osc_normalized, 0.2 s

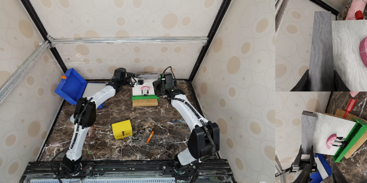R 443 -180 265, 77 25 -59, -54 -24 -81, 38. L 565 -76 228, 60 -75 -28, -47 -4 -88, 39. Camera -127 -55 897, 64 -1 -77, -1 -100 0

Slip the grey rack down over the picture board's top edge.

[0.000, 0.000, 0.000, 0.000, 0.000, 0.000, 0.19, -0.017, -0.003, -0.009, 0.002, -0.005, 0.003, 0.40]
